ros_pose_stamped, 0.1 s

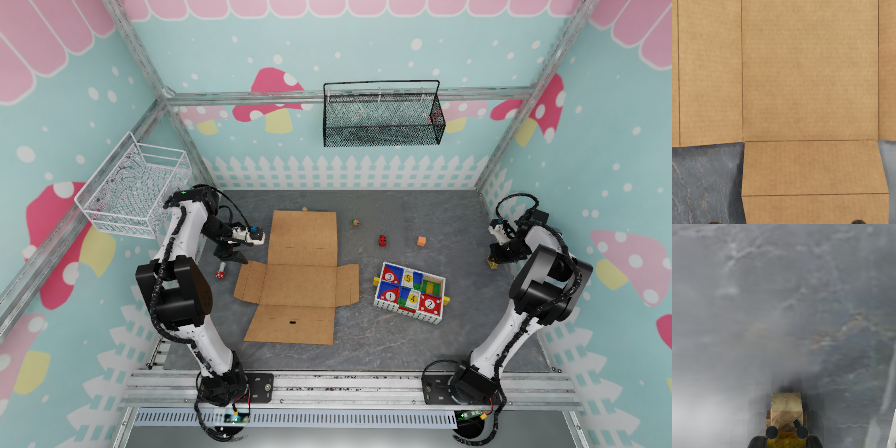R 392 -516 31, 26 2 -97, 13 -99 1, 19. L 341 306 151, -2 -42 -91, -100 5 -1, 56. Camera -89 23 881, 59 1 -80, 1 -100 -1
right_pose: {position: {x: 0.3925, y: -0.5163, z: 0.0309}, orientation: {x: -0.989, y: -0.065, z: -0.130, w: 0.002}}
right_gripper: {position: 0.0191}
left_pose: {position: {x: 0.3407, y: 0.3057, z: 0.1514}, orientation: {x: 0.671, y: -0.710, z: 0.149, w: 0.153}}
left_gripper: {position: 0.0565}

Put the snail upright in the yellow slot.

right_pose: {position: {x: 0.3736, y: -0.4976, z: 0.0777}, orientation: {x: -0.995, y: -0.020, z: -0.097, w: 0.013}}
right_gripper: {position: 0.0136}
left_pose: {position: {x: 0.3407, y: 0.3057, z: 0.1515}, orientation: {x: 0.671, y: -0.710, z: 0.149, w: 0.152}}
left_gripper: {position: 0.0555}
